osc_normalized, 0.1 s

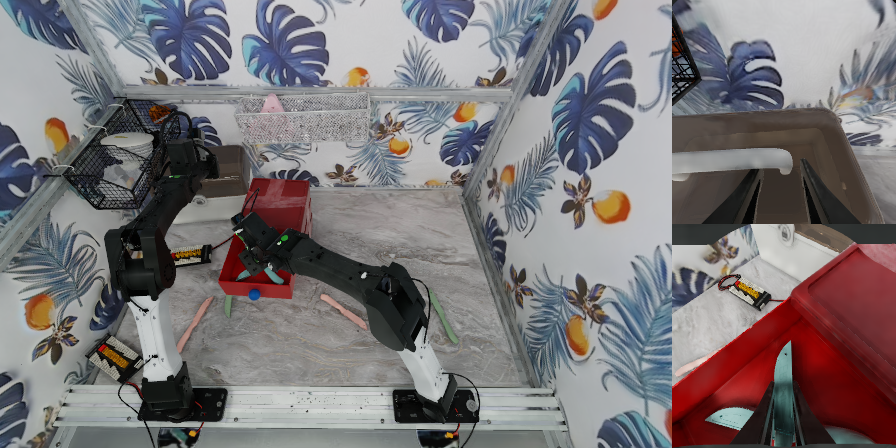R 330 158 179, 46 48 -75, 71 -70 -1, 18. L 653 346 236, 91 4 -40, 5 -100 0, 41. Camera -120 -64 872, 63 0 -78, 0 -100 0

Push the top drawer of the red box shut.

[0.000, 0.000, 0.000, 0.000, 0.000, 0.000, 1.00, 0.001, 0.003, 0.002, 0.000, 0.000, 0.000, 0.10]
